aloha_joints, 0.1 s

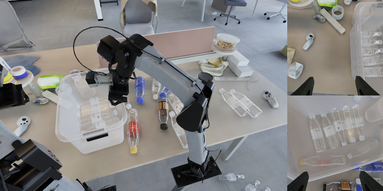R joints 40 110 129 -87 -8 -40, 301 56 287, 20 34 -92, 98 -16 15, 87. L joints 35 92 116 -85 17 28, 305 387 339, 54 3 -84, 6 -100 1, 70. Camera -115 45 719, 65 -18 -74, -26 -97 0
[0.618, 1.598, 2.018, -1.489, 0.298, 0.481, 0.76, 0.705, 1.926, 2.250, -1.511, -0.132, -0.705, 0.94]

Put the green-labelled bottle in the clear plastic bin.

[0.618, 1.598, 2.018, -1.489, 0.298, 0.481, 0.76, 0.530, 1.700, 1.934, -1.402, -0.092, -0.616, 0.95]
